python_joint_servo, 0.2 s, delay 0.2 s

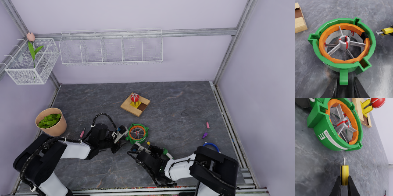R joints 63 91 26 17 45 -19, 252 -82 38, 84 9 -53, 50 -49 71, 12. L joints -28 99 31 26 26 22, 297 56 23, 39 -71 -59, -88 -48 0, 29. Camera -106 -60 888, 63 -1 -78, -2 -100 -1
right.servo_j([1.097, 1.589, 0.461, 0.294, 0.782, -0.338])
right.gripper.move(0.012)
left.servo_j([-0.496, 1.720, 0.544, 0.461, 0.451, 0.384])
left.gripper.move(0.029)

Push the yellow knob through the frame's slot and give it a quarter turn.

right.servo_j([1.097, 1.589, 0.461, 0.293, 0.781, -0.338])
right.gripper.move(0.000)
left.servo_j([-0.499, 1.721, 0.553, 0.474, 0.446, 0.375])
